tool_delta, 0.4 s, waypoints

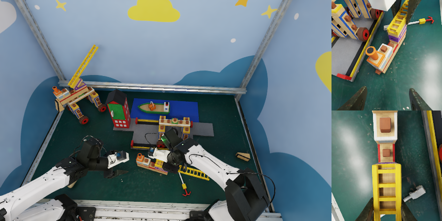R 33 818 322, -28 95 9, 28 0 96, 31. L -159 792 314, 75 62 23, 21 11 -97, 61. Camera 901, 3 78 62, 100 -3 0

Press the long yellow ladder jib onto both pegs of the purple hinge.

R513503498499509499526 L500500500500500500501
